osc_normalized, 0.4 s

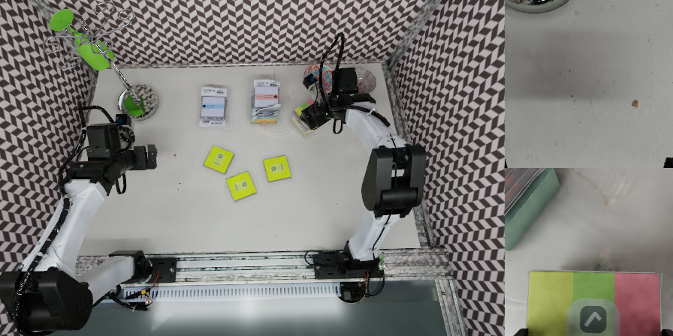R 483 -230 84, 44 30 -85, 56 -83 0, 76. L 328 305 138, 56 0 -83, 0 -100 0, 94. Camera 3 -25 891, 34 0 -94, -2 -100 0

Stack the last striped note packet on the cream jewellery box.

[-0.002, -0.006, 0.000, 0.001, -0.003, -0.002, -0.99, 0.000, 0.000, 0.000, 0.000, 0.000, 0.000, -1.00]
